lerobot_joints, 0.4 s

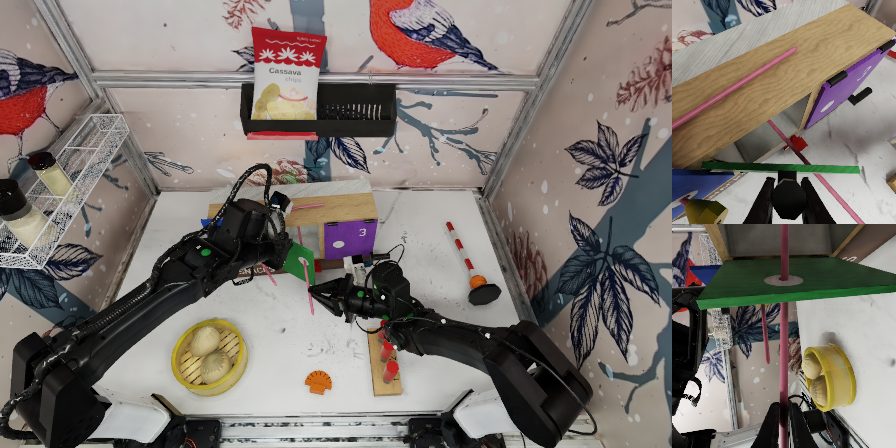R joints 37 81 31 35 -34 84, 258 2 184, 31 92 -22, -12 -19 -97, 5. L joints -35 81 71 -28 -3 -3, 353 70 250, 67 -38 -64, -50 -87 0, 17. Camera -116 -31 883, 63 -2 -77, -1 -100 2
{"right_j1.pos": 36.7, "right_j2.pos": 80.7, "right_j3.pos": 31.0, "right_j4.pos": 35.3, "right_j5.pos": -33.9, "right_j6.pos": 84.4, "right_grip.pos": 6, "left_j1.pos": -34.8, "left_j2.pos": 81.3, "left_j3.pos": 71.1, "left_j4.pos": -28.4, "left_j5.pos": -2.6, "left_j6.pos": -2.6, "left_grip.pos": 19}

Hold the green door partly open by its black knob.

{"right_j1.pos": 36.5, "right_j2.pos": 82.4, "right_j3.pos": 32.5, "right_j4.pos": 35.0, "right_j5.pos": -34.3, "right_j6.pos": 84.4, "right_grip.pos": 0, "left_j1.pos": -34.7, "left_j2.pos": 80.9, "left_j3.pos": 70.7, "left_j4.pos": -28.3, "left_j5.pos": -2.6, "left_j6.pos": -2.6, "left_grip.pos": 0}
